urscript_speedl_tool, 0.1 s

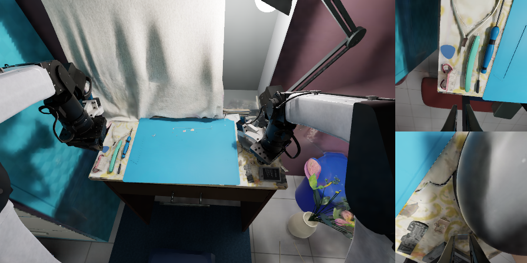R 183 555 303, -2 100 3, 77 0 64, 20. L -298 480 310, 0 100 0, 100 0 8, 13. Camera 570, -2 80 60, 100 3 0

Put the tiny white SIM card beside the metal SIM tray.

speedl(in_tool([0.000, -0.001, -0.075, 0.00, 0.00, 0.00]), a=5) # right
rq_move(202) # right
speedl(in_tool([0.000, 0.000, 0.000, 0.00, 0.00, 0.00]), a=5) # left
rq_move(222) # left
